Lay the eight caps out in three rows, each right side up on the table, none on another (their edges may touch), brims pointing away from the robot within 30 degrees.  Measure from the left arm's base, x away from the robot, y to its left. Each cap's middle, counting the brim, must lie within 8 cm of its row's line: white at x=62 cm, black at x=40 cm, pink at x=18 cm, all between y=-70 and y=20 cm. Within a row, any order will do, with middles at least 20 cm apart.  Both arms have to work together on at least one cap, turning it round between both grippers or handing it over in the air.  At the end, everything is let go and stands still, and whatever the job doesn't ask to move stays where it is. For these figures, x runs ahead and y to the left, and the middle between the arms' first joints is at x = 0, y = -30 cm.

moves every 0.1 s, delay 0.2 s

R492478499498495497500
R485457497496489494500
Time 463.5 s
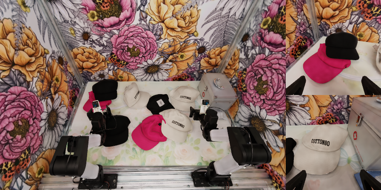C550 R589695387503533595600502497094 L423686381472520594596502528093

R477451497495483491500
R470460496494478488500
R465495491486476486500
R462516488482474485500
R462513488484473485500
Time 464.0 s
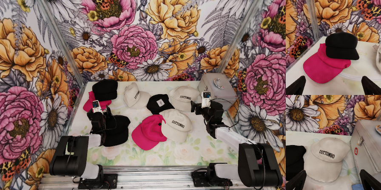C550 R584677387493531595599493509094 L423686381472520594596502528093

R463502489488473485500
R463498490490473486500
R463499489490473486500
R463502489489473486500
R464506488488473486500
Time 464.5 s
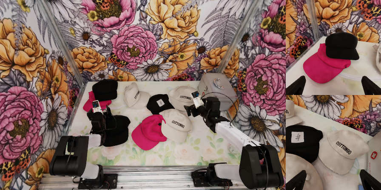C550 R571679385473549583590481540094 L423686381472520594596502528093

R464507487488473486500
R466507486488473486500
R466507486489473486500
R466508485489473486500
R467509484488473486500
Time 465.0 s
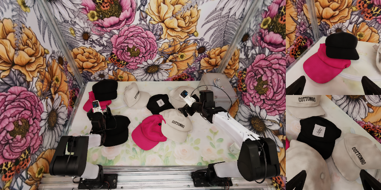C550 R558679383460564566569473568094 L423686381472520594596502528093

R468509483488473486500
R469509483488473486500
R469510481488473486500
R469510481488473486500
R471510480487473486500
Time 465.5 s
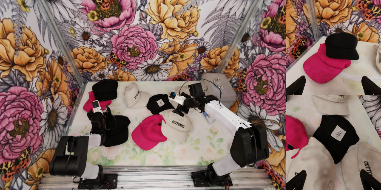C550 R545681381455577545539472588094 L423686381472520594596502528093

R472509480487474486500
R474509479487474486500
R475510478486475485500
R477511478486475484500
R488510480489482487500
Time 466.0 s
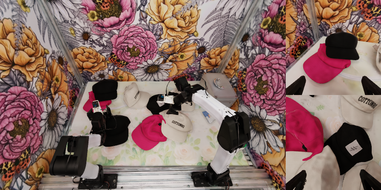C550 R532682379457588522506478597094 L423686381472520594596502528093

R491510478489483488500
R494508479489484488500
R490506483490484489500
R493508483491488491500
R498509481490490491500
